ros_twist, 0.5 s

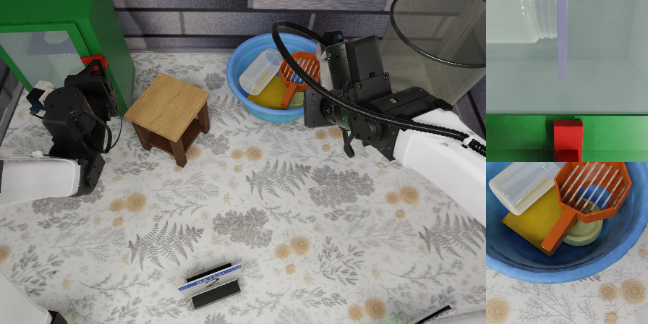R 416 -154 203, 70 11 -70, 16 -99 0, 0. L 499 278 200, 99 10 -1, 1 0 100, 10. Camera -3 -2 709, 49 -2 -87, 0 -100 2

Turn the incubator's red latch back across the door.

right_twist: {linear: {x: 0.000, y: 0.000, z: 0.000}, angular: {x: 0.00, y: 0.00, z: 0.00}}
right_gripper: {position: 0.000}
left_twist: {linear: {x: -0.019, y: 0.000, z: 0.013}, angular: {x: -0.01, y: -0.04, z: 0.02}}
left_gripper: {position: 0.045}
